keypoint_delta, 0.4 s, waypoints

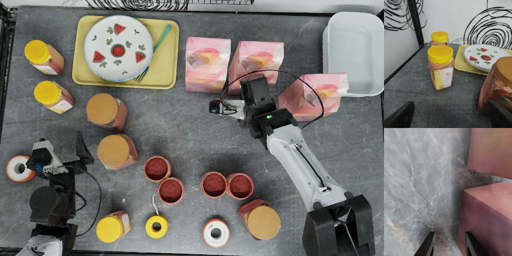R 168 843 206, 0 90 43, 3 -43 90, 38. L -318 757 86, -19 23 96, 98 -3 20, 90. Camera 865, 1 99 15, 100 -1 0

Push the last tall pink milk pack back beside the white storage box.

R499446476502501498501497506
